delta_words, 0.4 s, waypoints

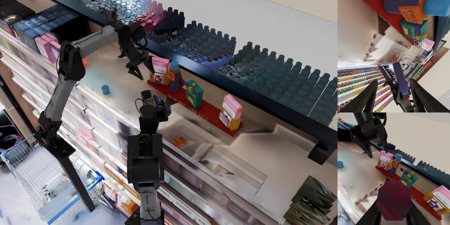R -45 818 762, 17 17 97, 94 -33 -10, 41. L -99 806 929, 55 75 -37, 80 -60 -2, 66. Camera 1023, 0 75 66, 100 0 0

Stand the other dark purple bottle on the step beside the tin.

R right 163 down 17 away 47 tipnear 11 cw 19 tipleft 20 close 41 L down 3 tipaway 0 open 1
